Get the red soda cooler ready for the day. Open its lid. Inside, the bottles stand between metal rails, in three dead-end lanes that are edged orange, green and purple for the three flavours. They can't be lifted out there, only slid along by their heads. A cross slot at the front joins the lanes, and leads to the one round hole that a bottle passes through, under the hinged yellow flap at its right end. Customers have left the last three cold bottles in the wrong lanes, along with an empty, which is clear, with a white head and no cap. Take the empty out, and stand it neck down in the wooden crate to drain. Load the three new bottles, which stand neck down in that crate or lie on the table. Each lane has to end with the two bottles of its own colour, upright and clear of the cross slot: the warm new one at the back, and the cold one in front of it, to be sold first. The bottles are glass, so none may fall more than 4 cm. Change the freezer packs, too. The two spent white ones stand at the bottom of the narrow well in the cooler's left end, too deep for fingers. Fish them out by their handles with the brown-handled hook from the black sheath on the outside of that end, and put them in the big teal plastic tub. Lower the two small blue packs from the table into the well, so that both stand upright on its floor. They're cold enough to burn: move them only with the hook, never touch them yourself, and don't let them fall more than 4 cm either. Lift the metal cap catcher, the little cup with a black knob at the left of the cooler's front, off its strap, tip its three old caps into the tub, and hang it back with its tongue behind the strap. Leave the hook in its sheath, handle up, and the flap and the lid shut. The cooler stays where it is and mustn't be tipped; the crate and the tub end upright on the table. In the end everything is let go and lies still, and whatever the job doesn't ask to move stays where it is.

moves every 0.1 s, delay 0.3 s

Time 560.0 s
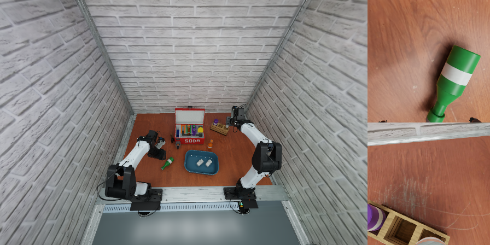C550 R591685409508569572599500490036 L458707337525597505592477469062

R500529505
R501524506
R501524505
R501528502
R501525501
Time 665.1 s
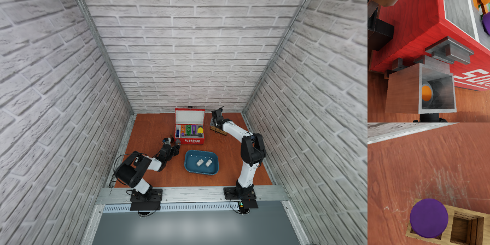C550 R568695412520571568596500472052 L488713363547548574574432497014

L500496502
L500497502
L500498502
L500498501
L500498502
L500498502
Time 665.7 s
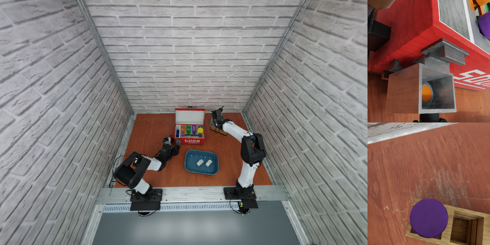C550 R568695412520571568596500472052 L488712363547548574574432497014

L500498501
L500498501
L500498501
L500498501
L500498501
L500498490
L500498479
L501494472503499501490
L502491467505500501490
L510482464508500503490
L516473465513499505490
L515493462509499515490
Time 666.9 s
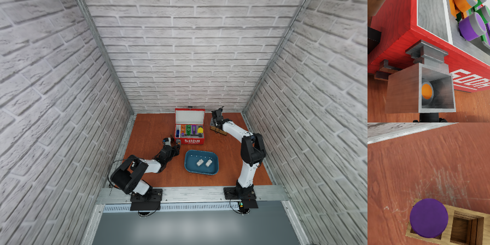C550 R568695412520571568596500472052 L489707360546544577573432495014

L512512466506498524490
L511529470505500534490
L513540469505504542490
L514551468505508550490
L515558467506510556490
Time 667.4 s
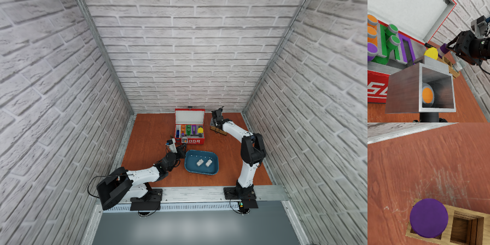C550 R568695412520571568596500472052 L502681350549516586570434472014

L512563471506510557490
L508567474506510557490
L500567480503508550490
L496563483501507543490
L492560487498505535490
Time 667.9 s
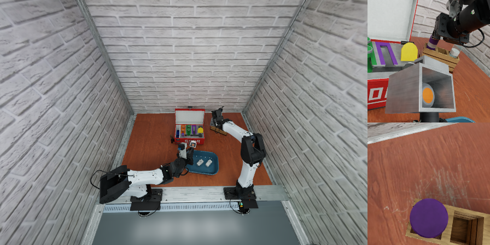C550 R568695412520571568596500472052 L513678340549516585585468457014

L491558489495504529490
L490557491494504525490
L490556491493504523490
L491556490492504522490
L491555490492504521490
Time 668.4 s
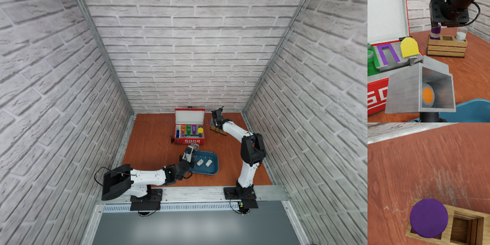C550 R568695412520571568596500472052 L515680338547520586588492453014

L491552490492504520490
L490544491493503517490
L492532493495502513490
L494520495496501508490
L496511497498501505490
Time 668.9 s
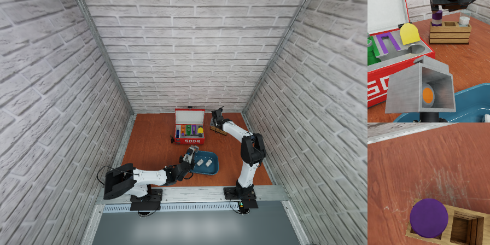C550 R568695412520571568596500472052 L515688337546528584588500452014

L497505499
L498501500
L499498501
L500497501
L500497501
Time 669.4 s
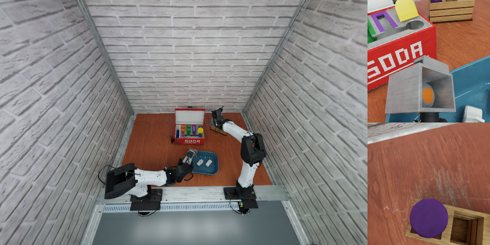C550 R568695412520571568596500472052 L513695335545536582586507450014

L500497501
L500497501
L500497501
L500497501
L500497501
L500497501
L498500503503501504490
L497503504507503510490
L495507505513508521490
L494512507518512530490
L495513507521515537490
L497514507523518541490
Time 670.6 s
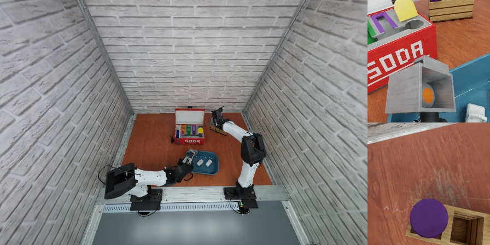C550 R568695412520571568596500472052 L513695335545536582585512448014

L499511506524519542490
L500509506525519543490
L502506505525520543490
L503504504525520544490
L503502504525519544490
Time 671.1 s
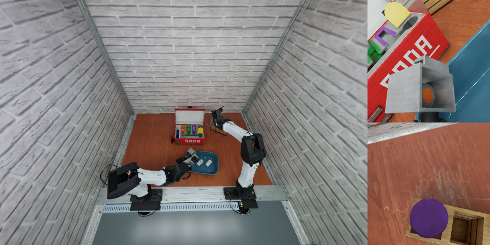C550 R568695412520571568596500472052 L509699338543535583560557444014

L504502503524519544490
L506501503524519544490
L507498503524519544490
L509496503523518541490
L511494502521517537490
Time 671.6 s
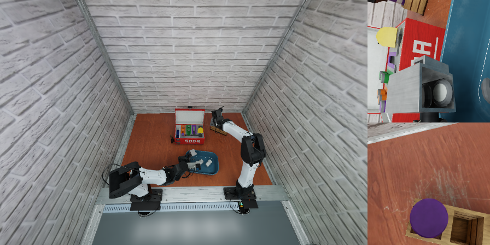C550 R568695412520571568596500472052 L509700339544535583508590458014

L511495501516513529490
L510498500512510523490
L508500501507507516490
L507501500504504510490
L507501500502503506490
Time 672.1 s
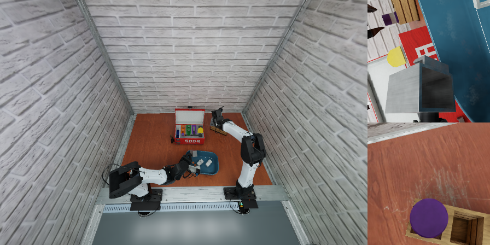C550 R568695412520571568596500472052 L510698340544534583463591483014

L507500500501502503490
L506500501
L507500500
L506500500
L504499500
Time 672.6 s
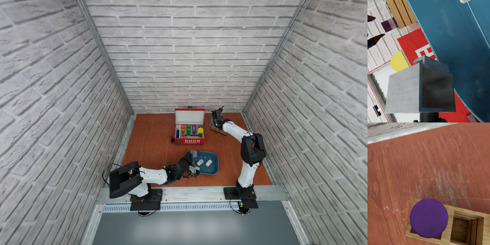C550 R568695412520571568596500472052 L510698340544534583453588489014

hold
hold
hold
hold
hold
